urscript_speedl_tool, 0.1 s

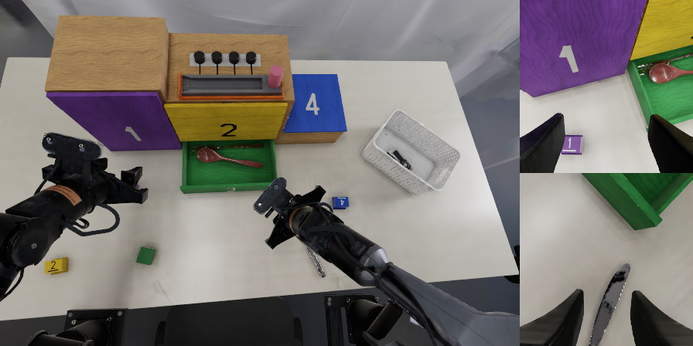R 122 625 100, -4 96 28, 68 -18 71, 33. L -220 498 157, 15 76 63, 97 0 -23, 60. Camera 707, 8 95 30, 100 -9 0

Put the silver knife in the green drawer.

speedl(in_tool([-0.221, 0.024, 0.002, 0.17, -0.18, 0.73]), a=5) # right
rq_move(168) # right
speedl(in_tool([0.000, 0.000, 0.000, 0.00, 0.00, 0.00]), a=5) # left
rq_move(99) # left
